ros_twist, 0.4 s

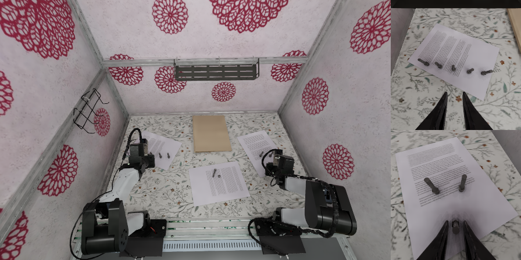R 301 -363 26, 69 -12 -71, -17 -98 0, 27. L 319 323 100, 65 3 -76, 6 -100 1, 28. Camera -125 61 880, 63 0 -77, -1 -100 -1

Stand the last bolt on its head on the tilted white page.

right_twist: {linear: {x: -0.043, y: 0.008, z: 0.007}, angular: {x: 0.02, y: 0.10, z: 0.00}}
right_gripper: {position: 0.028}
left_twist: {linear: {x: 0.000, y: 0.000, z: 0.000}, angular: {x: 0.00, y: 0.00, z: 0.00}}
left_gripper: {position: 0.028}
